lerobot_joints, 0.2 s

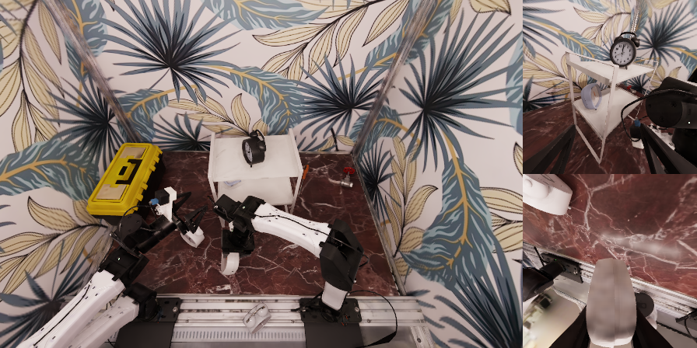R joints 58 100 83 -64 -21 52, 141 26 146, -24 32 -92, 7 -93 -35, 39. L joints -24 38 26 12 18 -7, 256 136 292, 74 -67 -2, -66 -74 13, 83. Camera -104 -67 889, 62 -1 -78, 0 -100 1
{"right_j1.pos": 57.8, "right_j2.pos": 99.8, "right_j3.pos": 83.4, "right_j4.pos": -64.1, "right_j5.pos": -21.2, "right_j6.pos": 52.4, "right_grip.pos": 43, "left_j1.pos": -23.5, "left_j2.pos": 38.0, "left_j3.pos": 26.1, "left_j4.pos": 11.7, "left_j5.pos": 17.6, "left_j6.pos": -7.3, "left_grip.pos": 91}

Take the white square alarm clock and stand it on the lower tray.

{"right_j1.pos": 55.7, "right_j2.pos": 95.9, "right_j3.pos": 81.2, "right_j4.pos": -63.2, "right_j5.pos": -23.6, "right_j6.pos": 61.0, "right_grip.pos": 21, "left_j1.pos": -37.3, "left_j2.pos": 32.2, "left_j3.pos": 28.1, "left_j4.pos": -4.0, "left_j5.pos": 1.1, "left_j6.pos": -2.9, "left_grip.pos": 92}
